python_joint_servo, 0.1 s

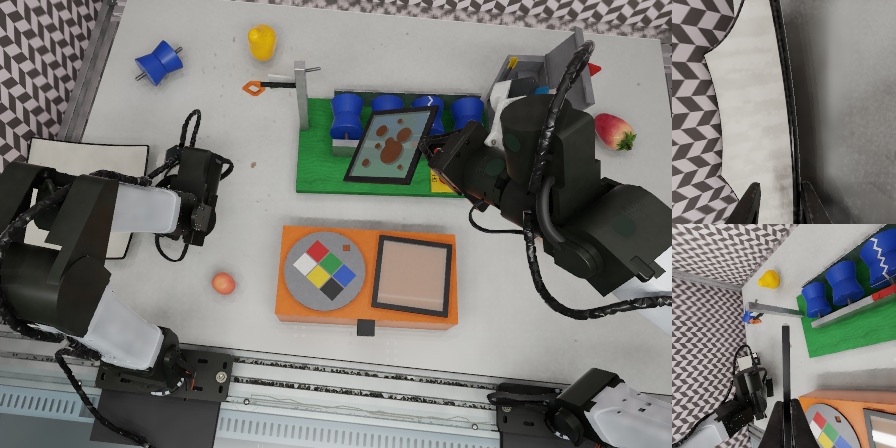R joints 42 73 66 -28 -1 65, 291 -42 269, 60 56 -58, -12 -65 -75, 5. L joints -6 98 28 -7 -56 10, 256 418 23, 22 80 -55, -2 -56 -83, 26. Camera -11 50 799, 33 2 -94, 10 -99 1
right.servo_j([0.728, 1.272, 1.144, -0.490, -0.020, 1.143])
right.gripper.move(0.005)
left.servo_j([-0.098, 1.703, 0.492, -0.115, -0.984, 0.167])
left.gripper.move(0.026)

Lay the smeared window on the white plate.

right.gripper.move(0.000)
left.servo_j([-0.099, 1.645, 0.507, -0.166, -0.956, 0.168])
left.gripper.move(0.000)
